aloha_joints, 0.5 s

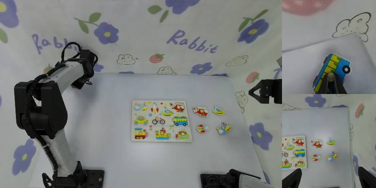R joints -13 77 98 -83 -6 -10, 277 -356 303, 47 -1 -88, -2 -100 0, 94. L joints 0 122 92 -46 -43 -69, 447 427 77, 17 69 -71, 97 -26 -2, 12. Camera 56 50 678, 48 1 -88, 3 -100 0
[0.002, 2.128, 1.599, -0.803, -0.755, -1.201, 0.12, -0.234, 1.343, 1.706, -1.450, -0.104, -0.182, 1.00]

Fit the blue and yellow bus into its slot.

[-0.152, 1.886, 1.302, -0.563, -0.694, -1.010, 0.00, -0.234, 1.343, 1.706, -1.450, -0.104, -0.182, 1.00]
